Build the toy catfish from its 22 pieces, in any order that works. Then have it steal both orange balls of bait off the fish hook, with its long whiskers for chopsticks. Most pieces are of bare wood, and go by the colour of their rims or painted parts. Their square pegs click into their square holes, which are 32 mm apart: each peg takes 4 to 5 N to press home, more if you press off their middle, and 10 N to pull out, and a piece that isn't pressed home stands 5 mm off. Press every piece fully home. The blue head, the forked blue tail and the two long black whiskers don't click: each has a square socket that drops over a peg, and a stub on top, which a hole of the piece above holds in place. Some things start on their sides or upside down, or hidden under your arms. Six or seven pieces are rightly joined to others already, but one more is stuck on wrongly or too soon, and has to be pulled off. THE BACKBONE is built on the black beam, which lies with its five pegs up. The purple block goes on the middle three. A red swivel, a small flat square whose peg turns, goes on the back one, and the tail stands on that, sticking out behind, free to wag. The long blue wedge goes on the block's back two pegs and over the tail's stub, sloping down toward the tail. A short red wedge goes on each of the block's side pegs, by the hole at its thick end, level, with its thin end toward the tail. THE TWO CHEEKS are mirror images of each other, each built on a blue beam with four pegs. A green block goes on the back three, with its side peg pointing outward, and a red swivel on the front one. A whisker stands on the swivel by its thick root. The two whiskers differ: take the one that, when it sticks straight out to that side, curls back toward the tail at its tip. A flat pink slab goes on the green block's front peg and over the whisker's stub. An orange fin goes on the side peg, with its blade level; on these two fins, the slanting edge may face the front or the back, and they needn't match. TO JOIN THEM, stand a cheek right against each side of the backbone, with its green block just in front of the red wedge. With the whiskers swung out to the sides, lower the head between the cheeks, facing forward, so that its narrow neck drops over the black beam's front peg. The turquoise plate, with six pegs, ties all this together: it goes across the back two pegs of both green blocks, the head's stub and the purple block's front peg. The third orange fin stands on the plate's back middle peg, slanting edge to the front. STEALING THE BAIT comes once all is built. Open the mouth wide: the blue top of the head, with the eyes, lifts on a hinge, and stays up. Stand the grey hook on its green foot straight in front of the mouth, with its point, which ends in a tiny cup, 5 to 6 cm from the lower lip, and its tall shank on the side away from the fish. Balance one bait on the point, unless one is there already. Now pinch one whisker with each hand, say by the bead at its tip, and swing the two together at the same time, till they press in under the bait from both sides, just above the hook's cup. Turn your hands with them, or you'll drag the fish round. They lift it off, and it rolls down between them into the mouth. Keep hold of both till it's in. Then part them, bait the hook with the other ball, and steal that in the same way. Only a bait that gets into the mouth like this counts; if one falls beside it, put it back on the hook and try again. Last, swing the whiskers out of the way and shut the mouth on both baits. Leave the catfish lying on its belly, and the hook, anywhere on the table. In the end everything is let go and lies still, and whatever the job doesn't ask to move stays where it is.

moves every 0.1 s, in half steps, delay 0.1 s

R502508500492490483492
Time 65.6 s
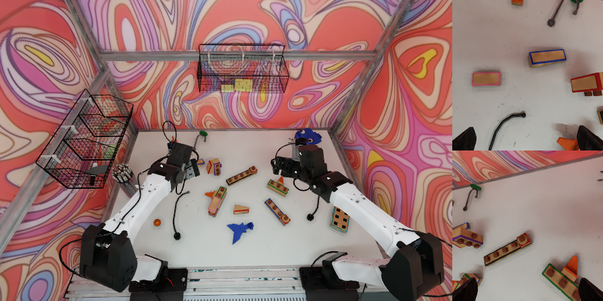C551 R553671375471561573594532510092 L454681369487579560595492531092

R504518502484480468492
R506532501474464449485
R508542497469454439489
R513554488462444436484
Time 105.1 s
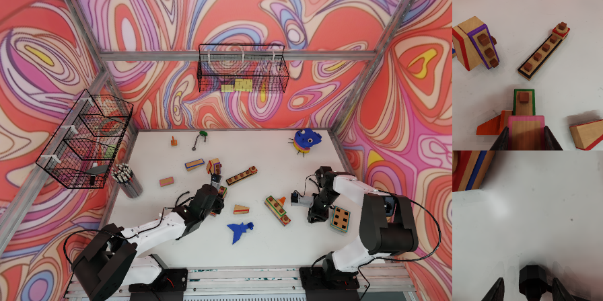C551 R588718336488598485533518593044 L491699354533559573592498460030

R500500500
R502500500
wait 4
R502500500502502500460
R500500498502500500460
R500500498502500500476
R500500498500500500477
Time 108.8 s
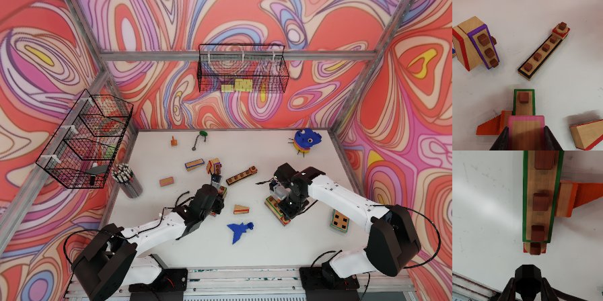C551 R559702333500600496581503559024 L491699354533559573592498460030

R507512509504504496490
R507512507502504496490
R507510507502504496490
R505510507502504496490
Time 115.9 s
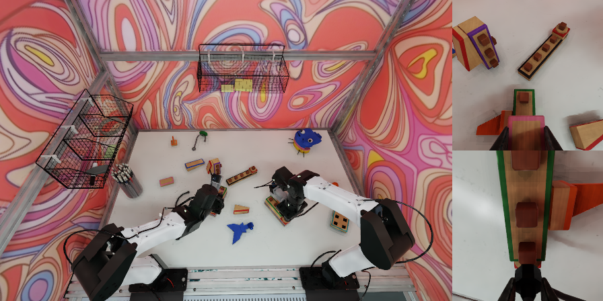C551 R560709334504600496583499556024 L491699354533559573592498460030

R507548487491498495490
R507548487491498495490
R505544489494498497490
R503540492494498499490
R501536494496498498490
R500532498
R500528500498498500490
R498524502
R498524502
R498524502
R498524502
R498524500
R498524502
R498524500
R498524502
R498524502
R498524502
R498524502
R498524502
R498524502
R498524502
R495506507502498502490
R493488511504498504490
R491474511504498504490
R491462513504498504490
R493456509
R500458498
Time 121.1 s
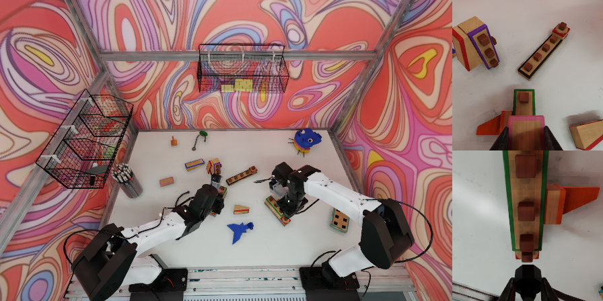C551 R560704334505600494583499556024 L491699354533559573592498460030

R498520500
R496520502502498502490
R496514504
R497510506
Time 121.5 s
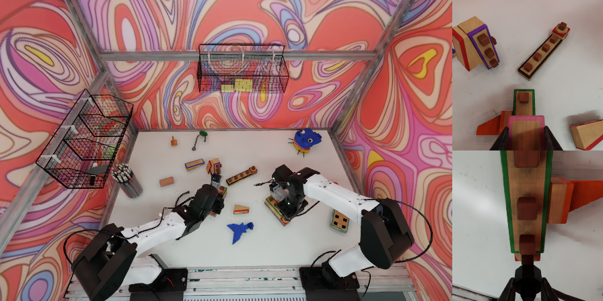C551 R560707334505600494582499557024 L491699354533559573592498460030

R497508506
R496506504
R496506504
R498506502
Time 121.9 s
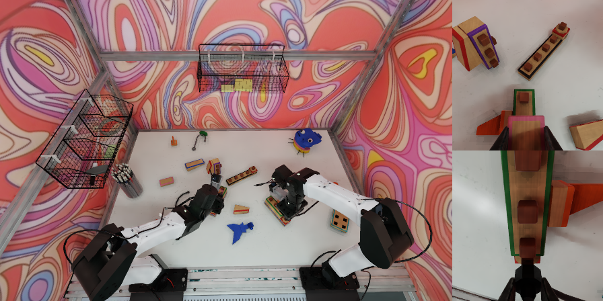C551 R560707334505600494582499557024 L491699354533559573592498460030

R498506502
R496506502
R498506502
R498506502
R496506502
R498506502
R496506502
R496506502
R496506504
R495508505
R495508505
R496508504
R496506504
R496506504
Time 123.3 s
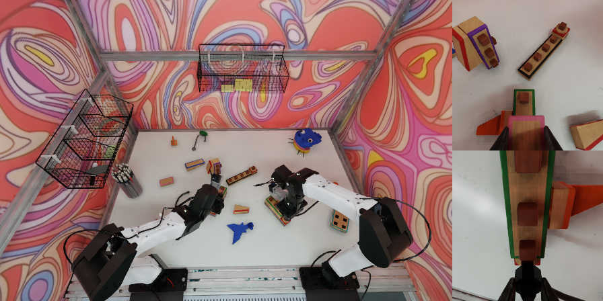C551 R560707334505600494582499557024 L491699354533559573592498460030

R496506502
R496506502
R496506502
R496506502
R496506502
R498504502
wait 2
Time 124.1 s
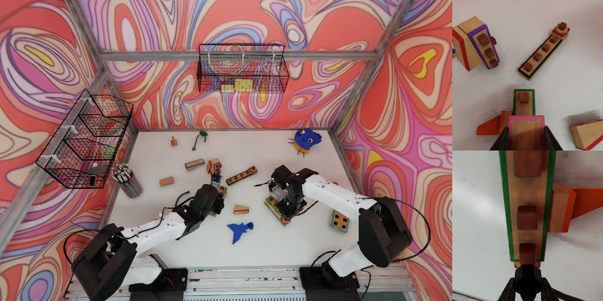C551 R560708334504600495582499557024 L491699354533559573592498460030

hold
R500506498498500498490
R502510496494500497490
R503514494493500495490
R504512496494500497490
R503510494494500497490
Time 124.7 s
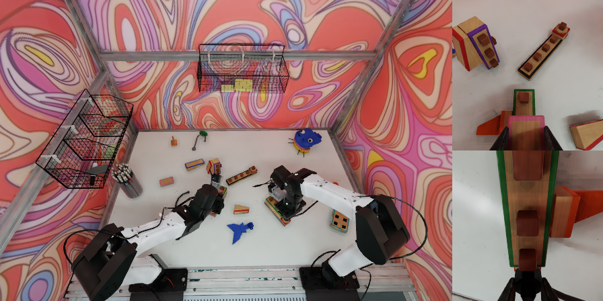C551 R560709335505600493582500557024 L491699354533559573592498460030

R503510494493500495490
R505510493493500495490
R503504494
R504498496
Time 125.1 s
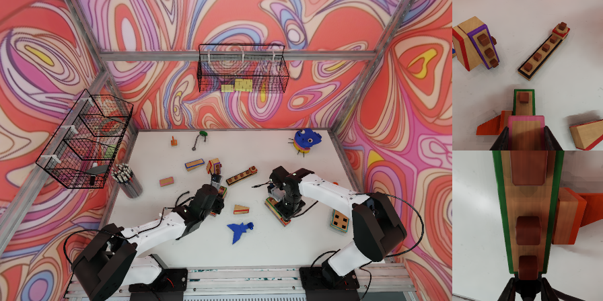C551 R560711334506599491582500557024 L491699354533559573592498460030

R503498494
R505498495
R505498495
R505498495
R503498494
R503498494
R504498496
R505498495
R505498495
R505498495
R503504494502500500490
R505510493504500504490
R505514491
R507516491500500500490
R507516489
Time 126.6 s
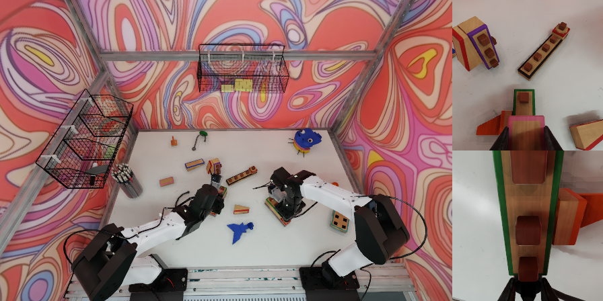C551 R560711334505600494582500557024 L491699354533559573592498460030

R509520487494500497490
R510524485492500497490
R510528483491500495490
R510528483491500495490
R510528483491500495490
R508524485492500497490
R509518487494500497490
R507514489496500498490
R505510491
R505508493
R503504494498500500490
R503504494
R504504496
R503504494
R503504494
R503504494
R503504494
R503504494
R503504494
R504504496
R504504496
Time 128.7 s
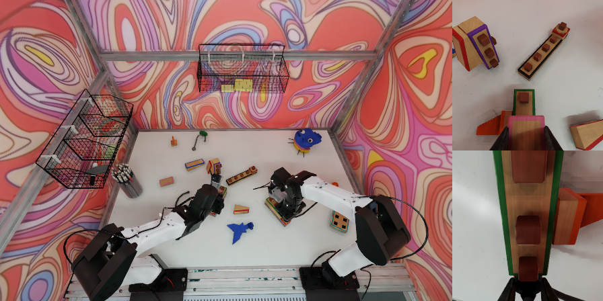C551 R560711334504600495582500557024 L491699354533559573592498460030

R504504496
R504504496
R504504496
R505504495498500498516
R504504496498500498516
R504504496498500498514
R498496504
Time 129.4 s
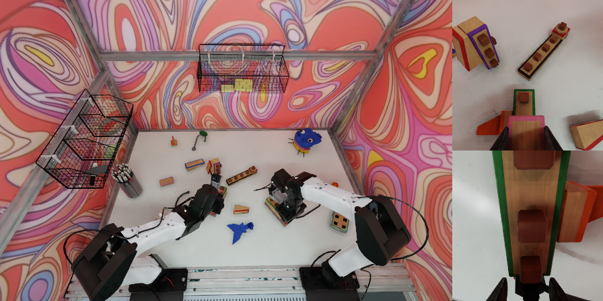C551 R561713333505600493582500557039 L491699354533559573592498460030

R497494506
R497494506
R493462513504500504500 L532500484495518507490
R488432518509500505500 L567500466492536515490
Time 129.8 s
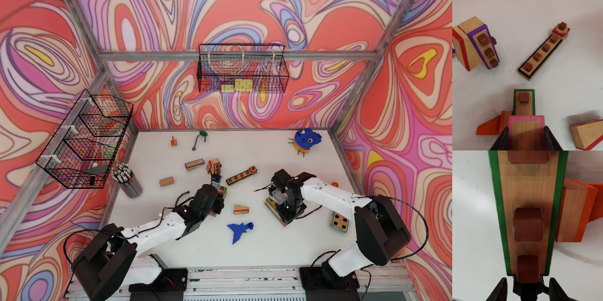C551 R561713333506600493582500558039 L491699354533559573592498460030

R512402531515514508500 L610510439487562526490
R533382544526528513500 L635522418482580534490
R573376554534548516500 L643538401479590541490
R597378557538560516500 L643544393477594543490
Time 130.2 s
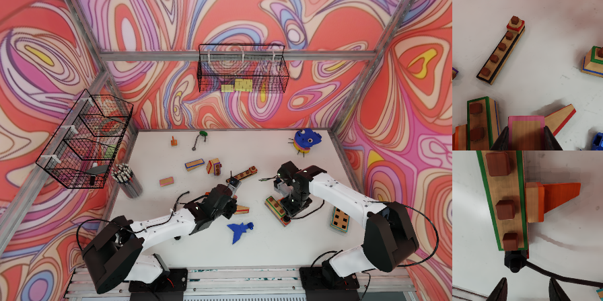C551 R567699338501600501588499547039 L512700345547569555573505432030

R589396552536554514500 L642546385477596541490
R570412548531542510500 L639546381477598541490
R532452533517522506500 L624546387478590537490
R509480521506510503500 L607546395478582533490
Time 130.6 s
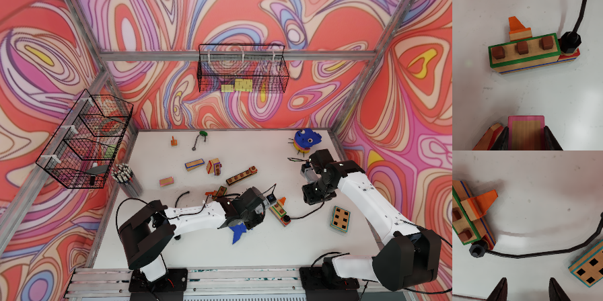C551 R581689344499599514597498523039 L538705330553582524532508405030

R496490517504504504500 L567548418481562526490
R494488517506504503500 L539550435484546520490
R494484517506504503500 L503558453488528516490
R494484515508504503500 L488562467489516511490
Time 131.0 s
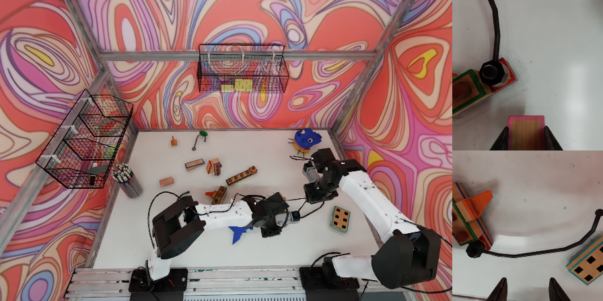C551 R581689344499599512597498523039 L548713321548588506506503400030

R494482515508504503500 L488554479491510509490
R494482517508504503500 L490552481493506507490
R494482515508504503500 L492540485495506505490
R494482515508504503500 L492528485494504503490
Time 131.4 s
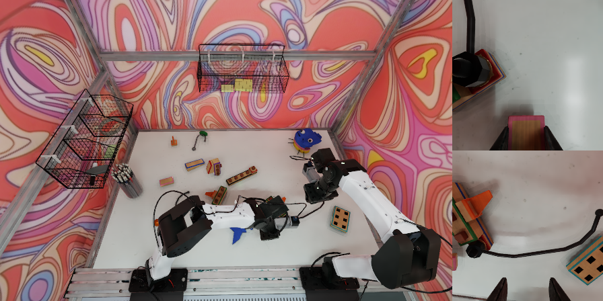C551 R581689344499599512597498523039 L547717320546589504504502400030

R494482517508504503500 L494520487494504503490
R494482517508504503500 L494518487494504503490
R494482517508504503500 L492518485494504503490
R494482517508504503500 L492518485494504503490
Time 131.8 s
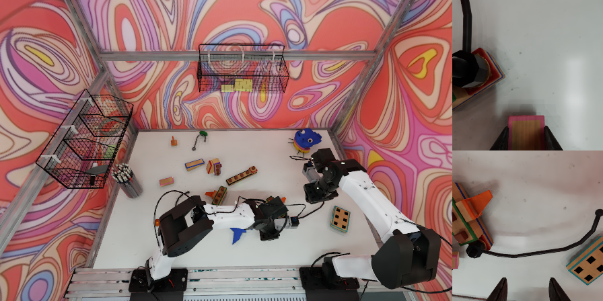C551 R581689344499599512597498523039 L547717321547588504504503400030

R494482517508504503500 L490518485495504505490
R494482515508502503500 L490518485493504505490
R495486513506502503500 L492518485493504505490
R497490508 L492518485493504505490
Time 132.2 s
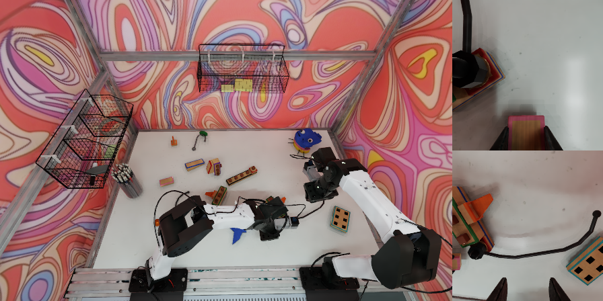C551 R581688345499599513598498521039 L547718321547588504504503400030

R497492506 L492518485495504505490
R497494506 L490518485495504505490
R497494506 L492518485493504505490
R497494506 L492518485495504505490
R495494507 L492518485495504505490
R497494506 L490518485495504505490
R497494506 L490518485493504505490
R495494507 L490518485493504505490
R495494507 L490518485495504505490
R495494507 L492518485495504505490
R497494506 L492518483494504499490
R497494506 L494518481493506493490
R497494506 L494518481491506495490
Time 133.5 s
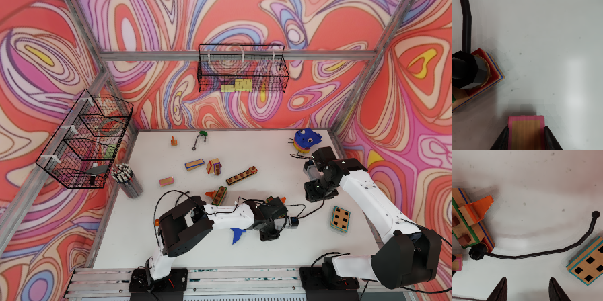C551 R581688345499599514598499521039 L547719320547588504504502400030

R497494506 L498508484493504495490
R496494504 L505498489495504495490
R496496504 L501500490496504496490
R496496504 L497502488494504499490
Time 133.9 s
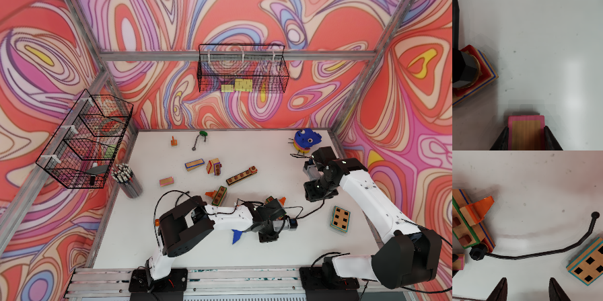C551 R581688345498599514598499521039 L547720319549587503503502400030

R496496504 L494502487494504501490
R496496504 L494504487494504501490
R496496504 L494504487494504501490
R498496504 L493504489494504501490
R498498504 L493504489494504501490
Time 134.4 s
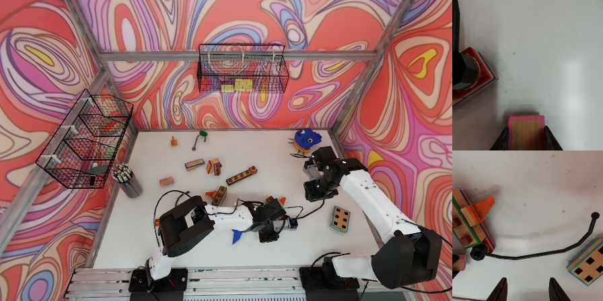C551 R580687345498599514598499521039 L547720319550587503503501400030

L493504489494504501490
L494504487496504500490
L494504487496504500490
L493504489
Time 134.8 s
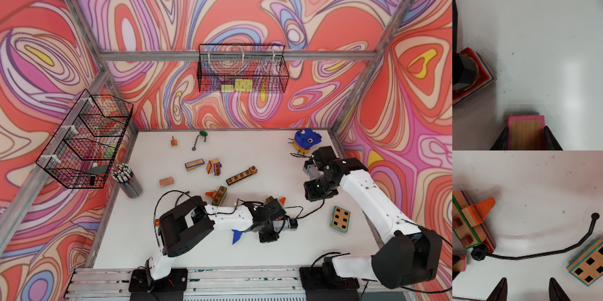C551 R580687345498599514598499521039 L547720319550587502503501400030

L495502493
L495500493
L495500493
L495500493
L495500493
L495500493
L497500492
L497500492
L499498494
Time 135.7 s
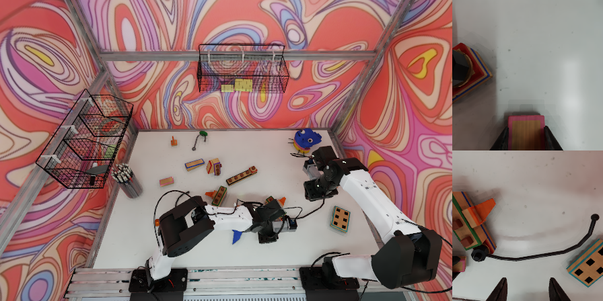C551 R580687346498599515598499521039 L547720318549587501502500400030

L498496496
L498496498
L500496498
L500496498
L500496498
L500496498
L500496498
L500496498
L498496500
L498496500500500500516
L500496500500500500516
L500496500500500500514
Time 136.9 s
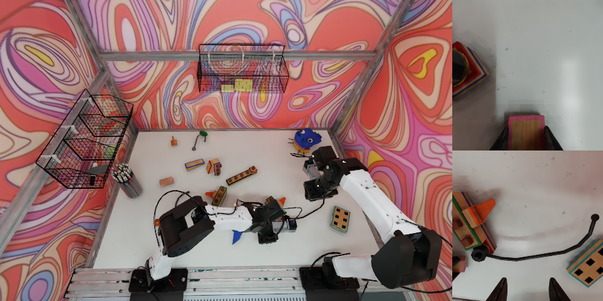C551 R580687346498599515598499521039 L547721318549587500502499400044

L500496500
L500496500
L500496500
L488466499
L476436501502500496500
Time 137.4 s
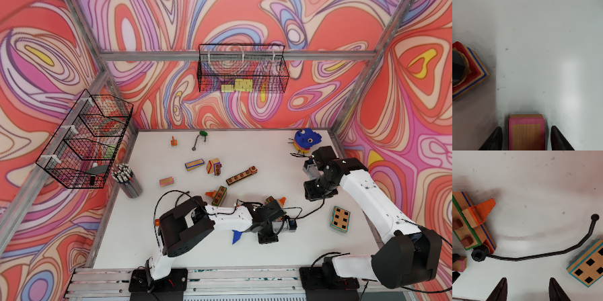C551 R580687346498599515598499521039 L546719318550587500502499400045

R482502484502476498500 L441420509502492498500
R462506470502454496500 L405422517500484502500
R440518451499426494500 L361444536495468513500
R430528438497410490500 L334460546494458519500
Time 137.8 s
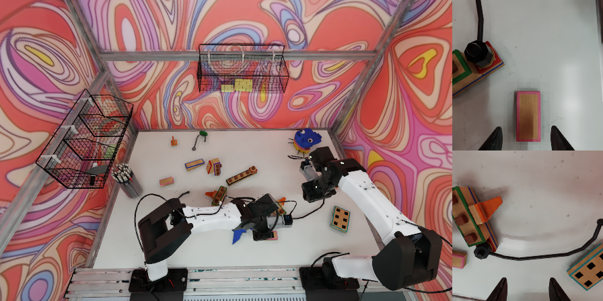C551 R574688342496599514591497542039 L533704321552585506510501400045

R430536434495400491506 L318468547493448523500
R430538436495398489506 L312468546493444525500
R432544437493396489506 L312468546491438525500
R432546437491396489500 L312470544489434525500
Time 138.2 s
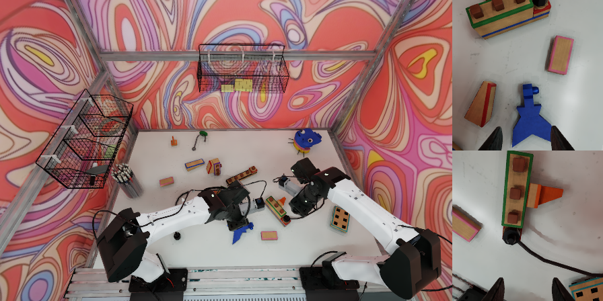C551 R561694332495599509557496582046 L506695330544588519537501407045

R434548439491396489500 L314468542487428524500
R434548439490394487500 L319464539487426524500
R434546437493394489500 L346472530488438521500
R436544435493394491500 L376474523490450517500
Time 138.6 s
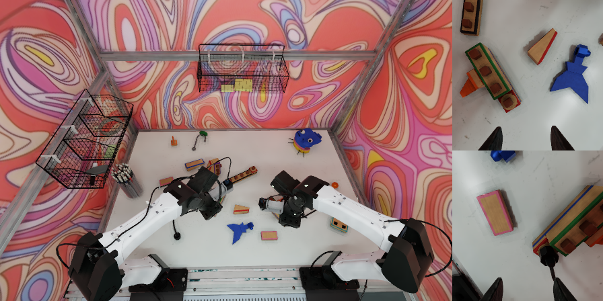C551 R549700323497600503506497600047 L481689337530591528567501426045

R442548438493400491506 L425494509490470515500
R447552442493406491506 L456514499487484514500
R469560459495434493500 L479514496489492511500
R489566473495460495500 L486512502493494509500
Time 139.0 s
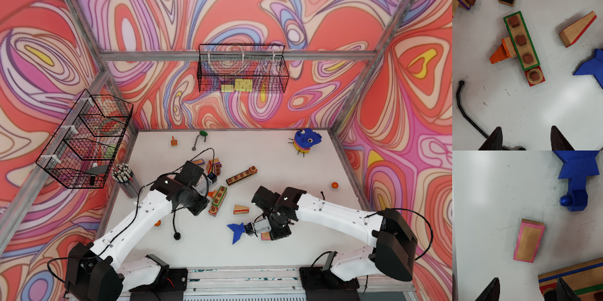C551 R540706316499600501466499594052 L475688337525593527572501431045

R504548485498482496500 L486510504495494507500
R505528491498490496500 L489506505497494506500
R505512493498494498500 L488506503497494506500
R509510491498494496500 L488506503497494506500
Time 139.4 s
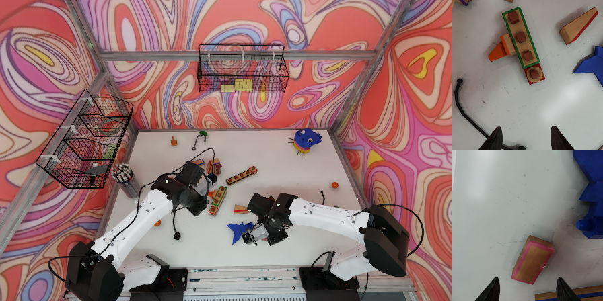C551 R539710316499600501461499592052 L475689337524593527572501431045

R511510489496494496500 L488506503497494506500
R513510486495496495500 L488506503497494506500
R513510486495496495500 L488506503497494506500
R514510486495496495500 L490506503497494506500
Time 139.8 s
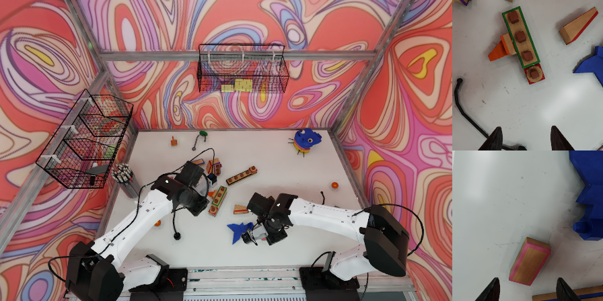C551 R539710316498600501460498592052 L475689336524594526572501431045

R514510486495496495500 L493504505496494504500
R514510486495496495500 L495498505
R514510486495496495500 L496494504
R514510486495498495500 L498492504
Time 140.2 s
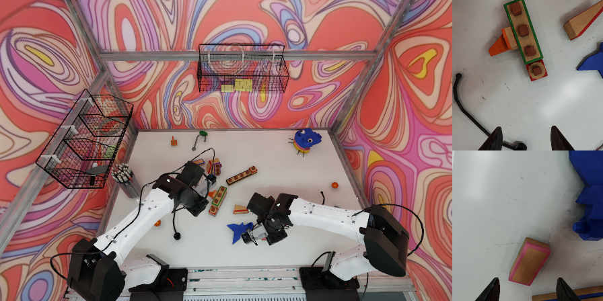C551 R539710316498600501460498591052 L474690336521595525574501432045

R514510486495498495500 L501492506
R511506489 L501492506
R507504491 L501494506
R507504491 L500496504
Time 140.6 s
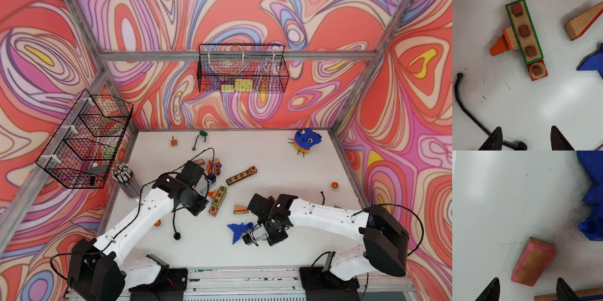C551 R540711315499600501459499591052 L474690337521594525574501433045

R507504491 L500496504
R507504491 L500496504
R507504491 L500496504
R507504491 L500496504
R507504491
R505502493
R504500496
